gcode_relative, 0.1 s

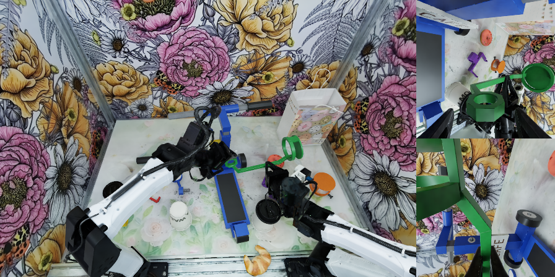R 299 -161 208, 97 12 -21, -19 -16 -97, 9. L 285 -4 259, 29 -71 -64, 23 -60 77, 72. Camera -109 72 860, 64 -2 -77, -3 -100 0

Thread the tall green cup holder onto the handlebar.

T1 G91 G1 X0.0 Y0.0 Z0.0 A0.0 B0.0 C0.0 S0.0
T2 G91 G1 X1.1 Y-2.1 Z-2.2 A0.0 B0.0 C0.0 S73.2
